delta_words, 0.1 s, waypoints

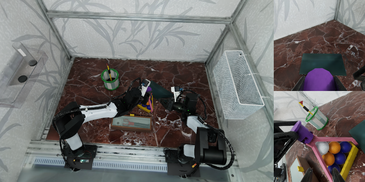R 153 833 434, -81 26 53, 54 69 48, 27. L 66 783 475, 58 36 73, 78 -1 -62, 42. Camera 972, 0 86 51, 100 0 0

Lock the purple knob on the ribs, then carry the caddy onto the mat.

R right 0 tipaway 0 open 1 L right 2 up 4 near 7 tipaway 1 cw 12 close 42
